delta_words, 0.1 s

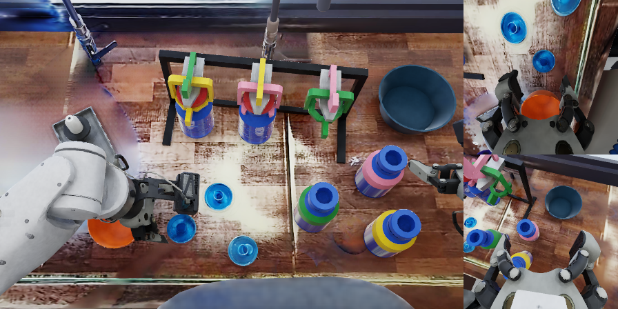R 362 691 290, -22 58 78, 96 0 27, 121. L -129 822 209, 38 92 2, -1 3 -100, 77. Camera 893, 0 92 38, 100 0 0

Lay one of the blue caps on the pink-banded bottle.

L right 3 down 4 near 2 tipnear 1 cw 2 tipleft 2 close 1
